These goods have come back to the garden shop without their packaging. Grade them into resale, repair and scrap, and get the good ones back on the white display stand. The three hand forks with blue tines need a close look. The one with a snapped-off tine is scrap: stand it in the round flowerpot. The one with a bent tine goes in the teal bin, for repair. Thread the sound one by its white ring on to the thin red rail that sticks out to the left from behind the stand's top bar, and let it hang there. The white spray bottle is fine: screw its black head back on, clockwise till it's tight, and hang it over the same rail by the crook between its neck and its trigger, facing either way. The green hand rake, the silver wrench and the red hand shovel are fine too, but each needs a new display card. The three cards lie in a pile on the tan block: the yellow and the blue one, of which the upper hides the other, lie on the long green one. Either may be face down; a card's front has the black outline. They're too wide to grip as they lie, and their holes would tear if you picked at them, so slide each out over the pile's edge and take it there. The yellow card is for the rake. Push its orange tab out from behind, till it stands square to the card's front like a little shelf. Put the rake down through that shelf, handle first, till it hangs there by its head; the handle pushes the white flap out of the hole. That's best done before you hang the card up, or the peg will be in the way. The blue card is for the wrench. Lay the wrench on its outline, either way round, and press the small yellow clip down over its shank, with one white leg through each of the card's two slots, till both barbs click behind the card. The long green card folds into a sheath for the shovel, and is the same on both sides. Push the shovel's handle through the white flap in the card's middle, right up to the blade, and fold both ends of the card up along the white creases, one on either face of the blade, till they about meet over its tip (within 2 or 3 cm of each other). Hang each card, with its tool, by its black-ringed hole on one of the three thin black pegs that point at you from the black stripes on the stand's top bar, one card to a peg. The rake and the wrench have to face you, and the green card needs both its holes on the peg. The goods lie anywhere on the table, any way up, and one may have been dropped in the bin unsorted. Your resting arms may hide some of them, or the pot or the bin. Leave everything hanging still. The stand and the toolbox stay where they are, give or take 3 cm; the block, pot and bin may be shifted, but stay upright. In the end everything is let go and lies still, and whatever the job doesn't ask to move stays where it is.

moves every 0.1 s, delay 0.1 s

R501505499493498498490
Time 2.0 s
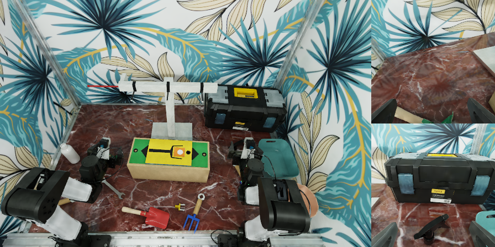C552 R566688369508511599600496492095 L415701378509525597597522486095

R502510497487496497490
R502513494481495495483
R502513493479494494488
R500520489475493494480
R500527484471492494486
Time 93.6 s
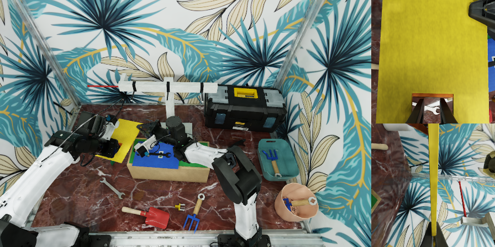C552 R457670375410510542489401500003 L434679356528586543593486466023

R498496497 L503501506
R498494496 L503498505
R498494496 L502498504
R498494496 L502498504
R498494496 L502497504
R498494496 L501498504
R498495496 L501497504
R498495496 L501497503
R498495496 L501497503
R498496496 L501498503
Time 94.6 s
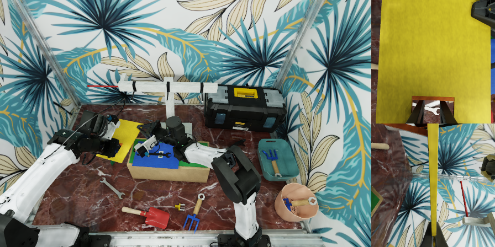C552 R457671376410510542489401500003 L434680357528586542593486467022

R498496497 L501498503
R498496497 L501498503
R499496497 L501498503
R499496497 L501498502
R498497497 L501498502
R499497497 L501498502
R499497497 L501499502
R499497497 L501499502
R499497497 L501499502
R499497497 L501499502
R499497497 L501499502
R499497497 L501499502
R499497498 L501499502
R499498498 L501499502
R499498498 L501499502
R499498498 L501499502
R499498498 L501499502
R499498498 L501499502
R499498498 L501499502
R499498498 L501499502
R499498498 L501499502
R499498498 L501499502
R499498498 L502499505
R499498498 L503498507
R499499498 L503498507
R500499499 L502499506
L502498506
L502498506
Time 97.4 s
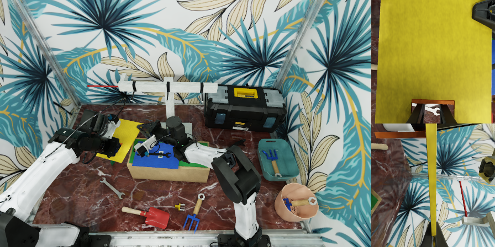C552 R457670376410510542489401500003 L435680357527587542593486467022

L502498506
L502498506
L502498505
R499499498 L502499505
L502499506
L502499506
L502498506
L502498505
L502498506
L499494497501500500500
L496489489500500500500
L493479484
L491470479
R502504502 L490467479
R503512506498501497498 L491469480
R505520509497503495498 L491480484
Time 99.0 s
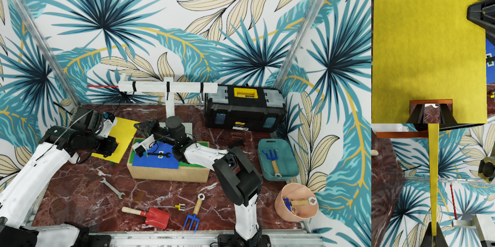C552 R455664373408503539496400498003 L434673353528587541593486467022

R505525512497504493498 L492487488
R506527513497505492498 L491491490
R506526513498505492498 L491491491
R506525513498506493497 L491491492
R506523513498506494497 L492490492
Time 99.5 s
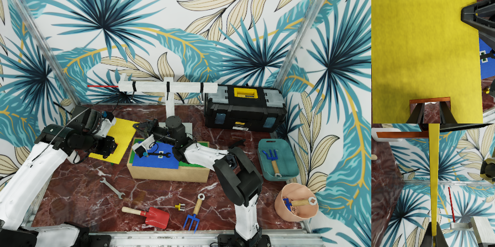C552 R454664372407503536496400498003 L434671352529587540593484466022

R506520513498506495497 L493491493
R506516513498506496497 L495495492
R506509513499506498497 L496502492498500502500
R506501511500506500497 L497507493496500502500
R505497509501505501497 L498508494495500502500
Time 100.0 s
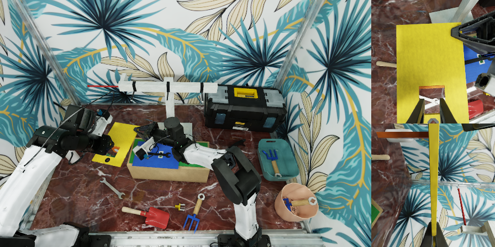C552 R454670372407510536489401501003 L432667351529585545593486466022

R504496506501503501497 L499507495496500501500
R503496504 L499506497497500501500
R502496503 L500504499
R501496502 L500503500
R500496500 L501503500
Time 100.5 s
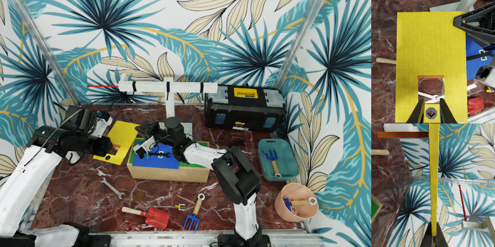C552 R455670373409510539489401501003 L432668350528586542593486466022

R499496500 L501503501
R499496500 L501502501
R499497500
R500498500
R500498500
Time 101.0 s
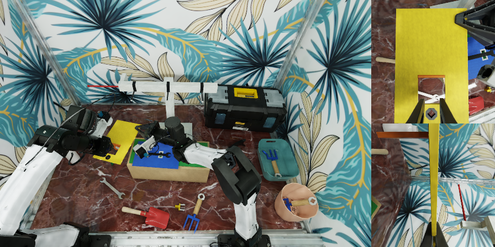C552 R455669374409510540490401500003 L432668350528587541593486467022

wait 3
R501501493498499499497
R502504485497498497497
R503506480495497496497
R505507476494496495497
R505503474495496495497
R504501472495495495497
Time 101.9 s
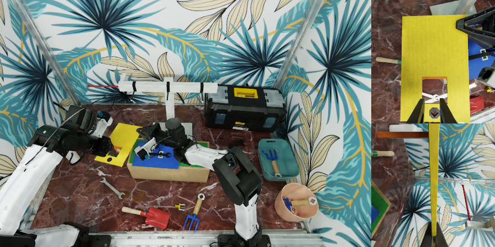C552 R457672372409513539487401504003 L432668350528587541593486467022

R504503467494494494497
R505507461493493493497
R506511457491492492497
R507512455490492492497
R507512453487492492497
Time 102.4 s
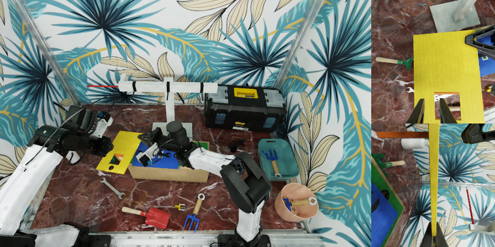C552 R459673363408521534481402510003 L432668350528587541593486467022

R508514452484493493497
R501512457479496497497
R495511462475500500497
R478510466469505505497
R466510467465509508497
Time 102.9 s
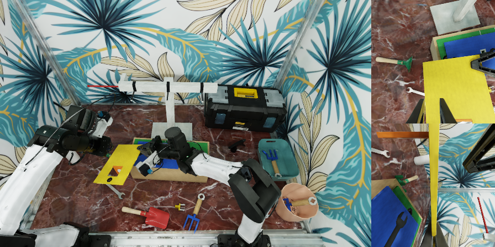C552 R459675351408529526478406527003 L432668350528587541593486467022

R451516465461514509497 L496508504498493500500
R441523467459519510497 L492516508495486500500
R438524476461524512497 L486530516491473500510
R440520485464529514497 L481539522489464500510
R446516499468533518497 L477545526489456500512
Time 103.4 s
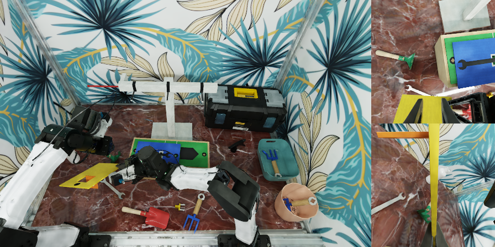C552 R437684335409533526493427568003 L430675352521590539597485481029

R450513507470536521497 L474546528489451500508
R457514512473536525497 L471546529491448501507
R462514514475536527497 L470546529492446501500
R470514513477534529497 L470546527495446502500
R476514511479532531497 L470544527497445502500
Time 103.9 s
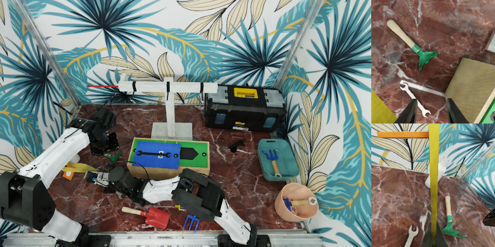C552 R415694335418527550537457582003 L422696360500596527592490538041

R485508508484526527497 L472538527500449503500
R491504505488521523497 L473533526501452503500
R497496503492514516497 L479522520503462503500
R499491501496509511497 L483514514503470502500
R500491498498505507497 L488504508502481502500
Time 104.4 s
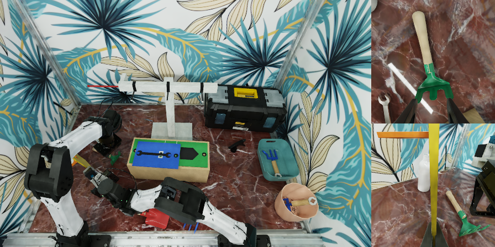C552 R409700338429518568566483573003 L415714369485597518559494581041

R499495496500502504497 L490498505502488502500
R498497495 L492495503501493502500
R498498494 L492496500500496502500
R498499494 L493496500499497502500
R498501495 L492496499499497502500
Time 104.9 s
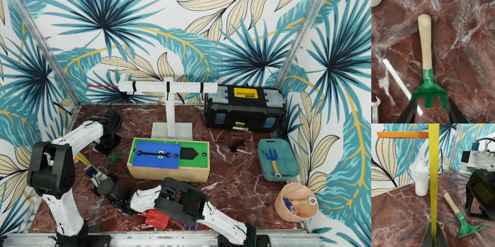C552 R409698338430515570569487571003 L414715371483597519549492587041

R499502497 L494496499499498502500
R500502500 L496499496498499502500
R500502501 L498500496
L499501497
hold
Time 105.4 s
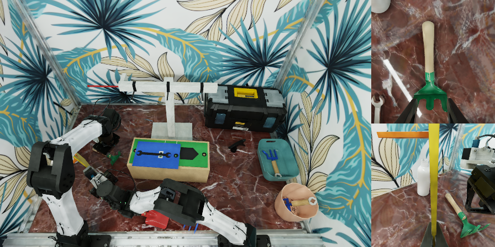C552 R408698337430515570569487572003 L413714371481596519547493588041

hold
hold
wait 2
L499510499503499503500
L497519499506499506500
L498519498506499506500
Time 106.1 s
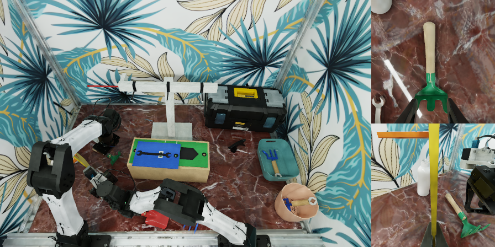C552 R408698337430515570569487572003 L412715370479596518547493588041

L498517502506500504500
L499512509507500502500
L498514508506500502500
L498514505504500501500
L499514503
